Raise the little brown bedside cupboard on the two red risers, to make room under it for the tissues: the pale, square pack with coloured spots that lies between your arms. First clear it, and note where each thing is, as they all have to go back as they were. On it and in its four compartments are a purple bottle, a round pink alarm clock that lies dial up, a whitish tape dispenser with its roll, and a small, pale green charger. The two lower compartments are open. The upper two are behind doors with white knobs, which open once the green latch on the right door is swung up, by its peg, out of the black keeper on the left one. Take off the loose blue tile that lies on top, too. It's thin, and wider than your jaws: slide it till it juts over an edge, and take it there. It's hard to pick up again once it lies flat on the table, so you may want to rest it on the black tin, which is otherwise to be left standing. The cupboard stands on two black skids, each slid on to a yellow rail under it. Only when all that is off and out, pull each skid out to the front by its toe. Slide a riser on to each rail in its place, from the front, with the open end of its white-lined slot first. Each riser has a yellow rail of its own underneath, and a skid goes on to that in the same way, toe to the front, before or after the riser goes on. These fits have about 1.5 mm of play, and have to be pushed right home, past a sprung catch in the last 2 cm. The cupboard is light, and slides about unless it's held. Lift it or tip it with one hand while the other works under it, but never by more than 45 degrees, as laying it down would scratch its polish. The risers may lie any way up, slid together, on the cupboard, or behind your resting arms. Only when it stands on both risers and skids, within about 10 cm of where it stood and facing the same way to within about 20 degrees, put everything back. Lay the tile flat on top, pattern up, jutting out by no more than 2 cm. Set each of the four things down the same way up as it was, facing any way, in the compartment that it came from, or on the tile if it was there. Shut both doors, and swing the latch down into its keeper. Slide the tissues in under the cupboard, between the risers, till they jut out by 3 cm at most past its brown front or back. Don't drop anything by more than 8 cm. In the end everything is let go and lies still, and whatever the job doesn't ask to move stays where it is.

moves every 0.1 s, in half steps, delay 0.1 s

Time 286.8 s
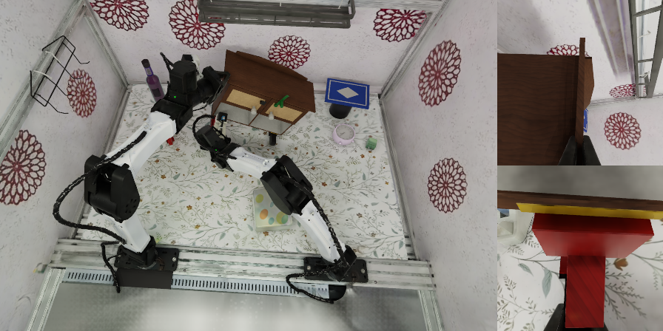C564 R469726399479558579593536498020 L487659410559525577542409498006

R514492527506504504500 L506506496
R514492527506504504500 L504506496
R514492527506504504500 L504506496
R514492527506504504500 L504506496
R514492527506504504500 L504506496
R514492527506504504500 L504506496
R514492529506504504500 L504506496
R514492531506504504500 L504506496
R514490537506504504500 L504506496
R515490543506504504500 L504506496
R515490541506504504500 L504506496
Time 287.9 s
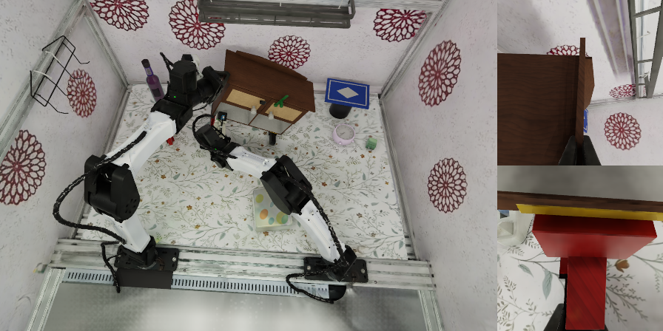C564 R469726399479559578593535498020 L487659410559525577542409497006

R515490541506504506500 L506506494
R517490539506504506500 L508506493496502496494
R517490539506504506500 L508506493494502496494
R518490537506504504500 L508506493494502496494
R518490535508504503500 L507506491494502496494
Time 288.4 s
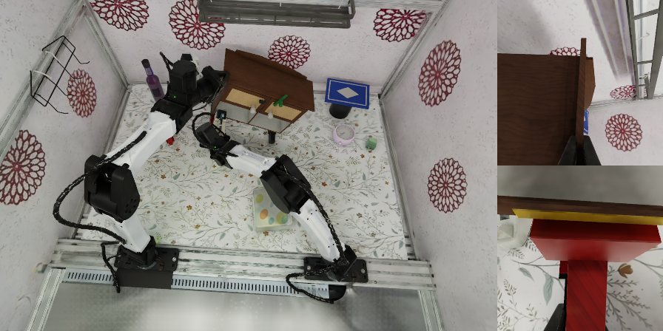C564 R469726401479559578593536498020 L486659410558525577542410497006

R518490533508504503500 L507508491494502496494
R518490533508504505500 L507508491494502496494
R518490533508506505500 L507508491494502496494
R518492533508506503500 L507508491494502496494
R518490533508506503500 L507508491494502496494
R518490533508506505527 L507508491494502496494
R518490533508506505527 L507508491494502496494
R518492529506504504516 L509504491
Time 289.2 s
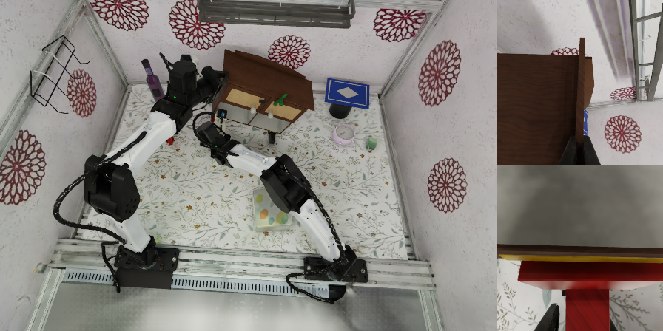C564 R470726403479558579593536498038 L486659410557526578541409500006

R503492508 L511500491502508502494
R489492493 L511500491502508502494
R489496491 L509500491502506502494
R493496492 L509500491502506502494
R496498494 L509500491502506502494
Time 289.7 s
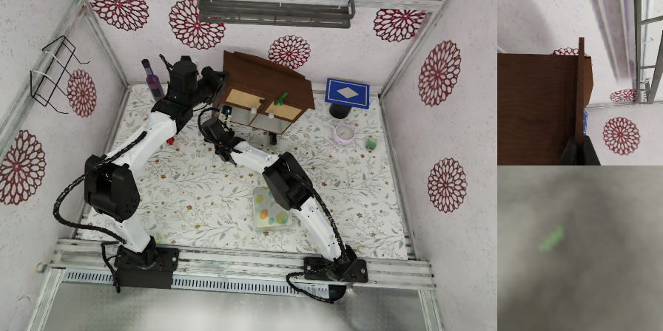C564 R473726407480556580592538497046 L486660410557526578540408501006

R496496494 L510500493502506502494
R496498494 L510500493502506502494
R498498496 L508500493500506502494
L508500493
R505492490 L508500493
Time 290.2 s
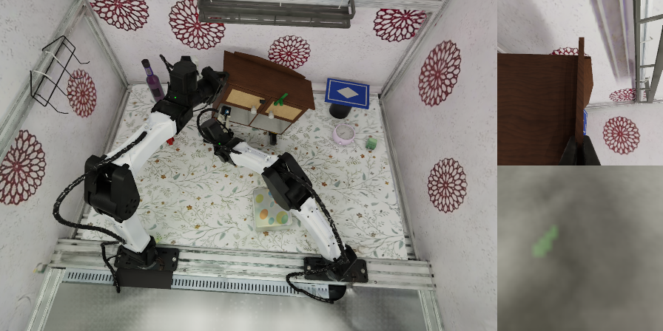C564 R472726406480556580593538497046 L486660410557525578540408501006

R507486482 L506502496
R516470463502500502500 L504502496
R523446446506500506500 L504502496
R542434445509500509500
R557436454513500513500 L494500502
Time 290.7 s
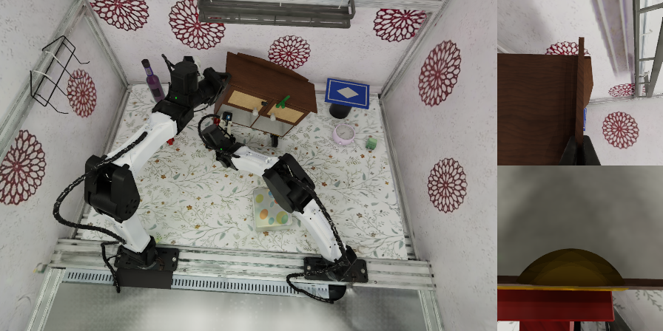C564 R475728399481558579594535497046 L488660409560525576540408499006

R572458469511500513500 L488500507
R577482477509500509500 L488500507
R573496487507500508500 L489500509500494502494
R569500489502500506500 L481500513500496498494
R559496486502500504500 L475500518502498494494
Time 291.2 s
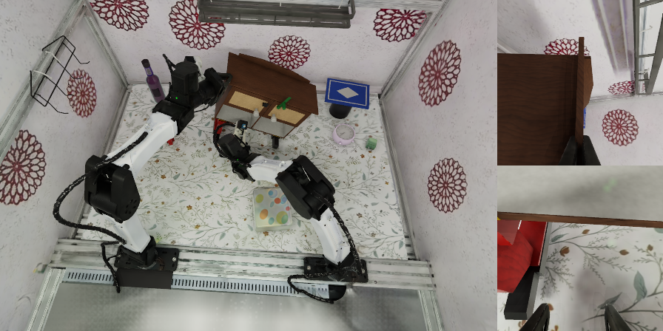C564 R489728391481557580594535497046 L489660408561526575540408499006

R537484490502498506500 L477500518502498494494
R518474497505498508500 L469506520499498490494
R504470502505498508500 L460510527501496486494
R502474502505498508500 L454514529499496484494
R504476500502498506500 L454514529499494484494
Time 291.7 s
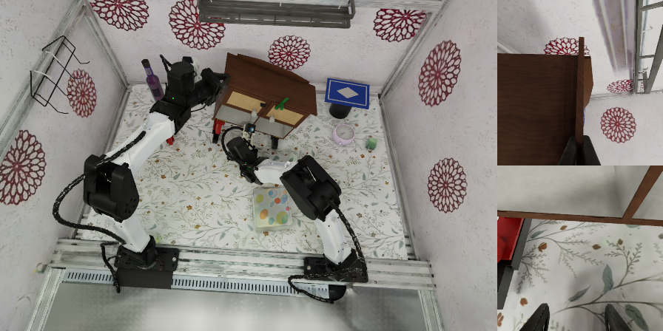C564 R495730390482558580594535496046 L486661409564524573537407498006

R504476500502498506500 L458512529499492486494
R504478502502498506500 L462510529499490488494
R502486502 L466512526499490490494
L466512528499488490494
R502508498 L464516528497488490494
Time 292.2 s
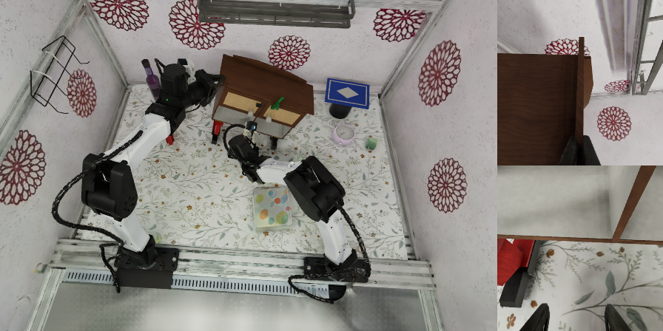C564 R495726390480555581593538497046 L483663410566522572533406498006

R500508498 L464516528497486492494
R500506498 L464518528497486492494
L466516528498486494494
L468514528498486494494
L470512526498486496540
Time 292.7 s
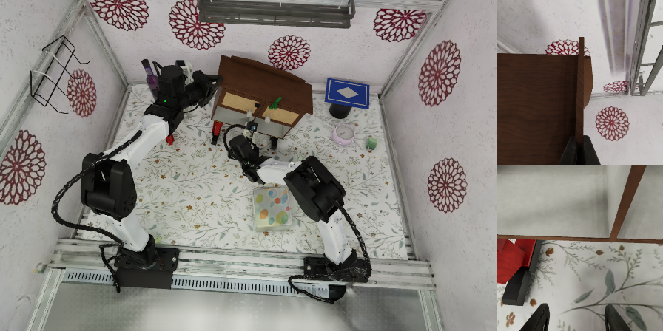C564 R495726390479556580593538497046 L481664410566521572532405499006

L470512526498486496540
L472512528498486496532
L470512528498484496506
L472512528498484496500
L479512523498486496500
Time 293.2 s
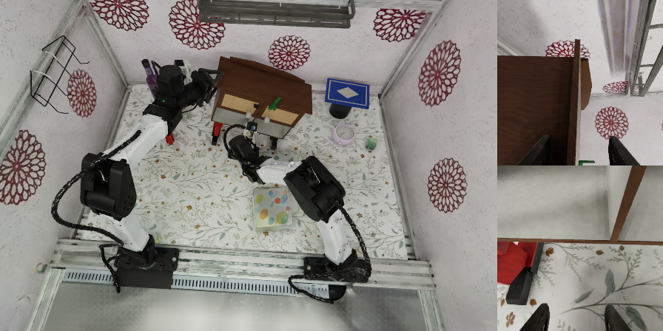C564 R495726390479556580593538497046 L480664411566521572531405499049

L487514517498490498500
L495514510496494498500
L496510504
L498504502
hold
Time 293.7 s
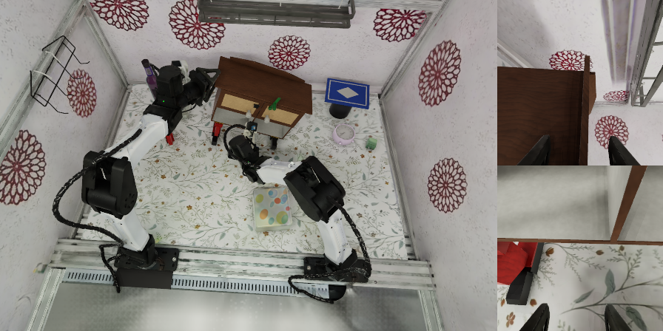C564 R495726390479556580593538497046 L478665414563521575529404502049

hold
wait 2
R505488488501500508500 L497498492
R509474477501500518500 L491498487
R526442442500500532500 L478498469500502504500
R535396420503500548500 L465488452502502506500
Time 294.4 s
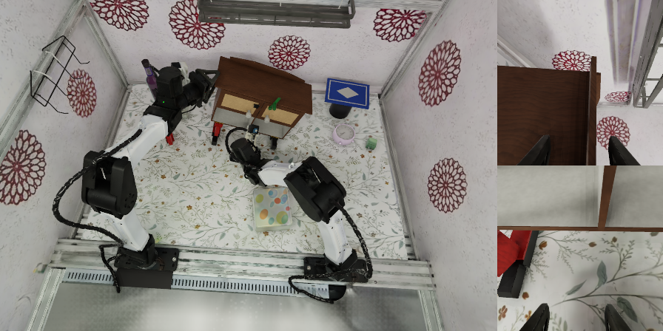C564 R497729386479557579592538497046 L477668413562523575530405504049

R544360401506500560500 L459474427507500522500
R541348397506500566500 L454480411506496538500
R546360403505496570500 L473482400512492561500
R548378409501492570500 L491486394515490579500
R562390432499488578500 L522496404517490583500
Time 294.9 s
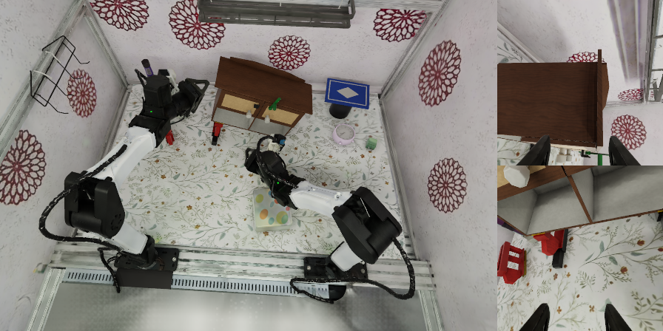C564 R509706366462545581575566498046 L469665401554530579545411502049

R571394451500486584500 L541508415519490581500
R583394477504484590500 L556544444517488573500
R585392488508480592500 L566570464514486567500
R587404514512480587500 L581590481512486563500
R584414533515478581500 L594604494512486559500
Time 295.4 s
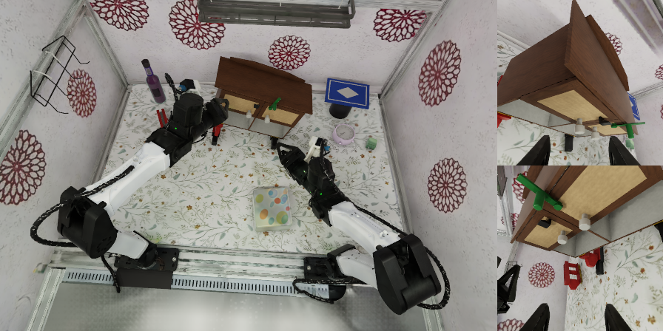C564 R532688362448519583533594499046 L484669386539540583578437493049

R576442563515480573500 L600610499512488557500
R572468585514480567500 L606602497514490555500
R569484606512482561500 L594566498515494541500
R572474622516486559500 L584532500514500527500
R561470604519492545500 L544494503513498513500
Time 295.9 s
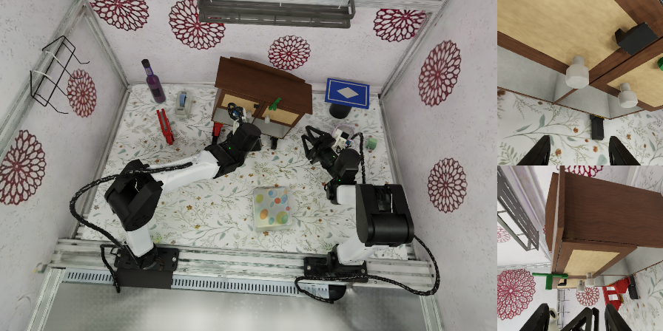C564 R553692382447499585489599495046 L507698383523551583595469492049

R550480583514494531500 L520474507512498505500
R523480541511494517500 L504470506510496503500
R507478516509494509500 L504472504508498503500
R498480500506494506500 L506476502506500502500
R496486500506494504500 L506476502
